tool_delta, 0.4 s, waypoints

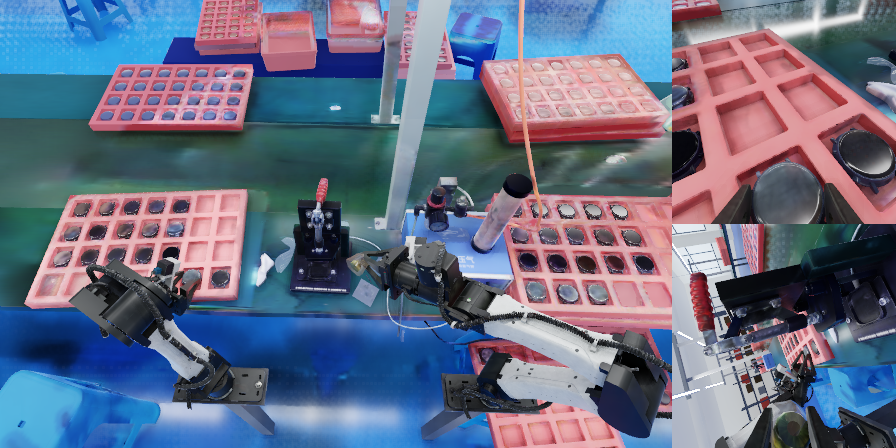R 66 752 415, -74 36 57, 17 92 -36, 22. L -388 934 460, 40 38 83, 90 0 -44, 48. Camera 978, 0 83 56, 100 0 0

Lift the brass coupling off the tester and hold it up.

R500500500500500500497 L498501500500499499514
